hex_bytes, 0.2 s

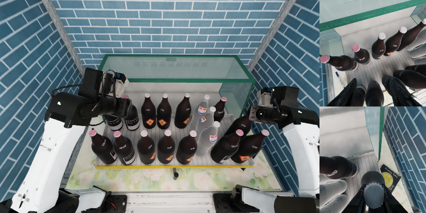R 445 503 387, 16 76 63, 97 -1 -23, 27. L -140 415 360, 23 72 66, 94 0 -33, 60. Camera 798, 1 76 65, 100 -1 0

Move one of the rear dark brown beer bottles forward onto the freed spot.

6C18008097FC7217FCFFF80080080080080080059F
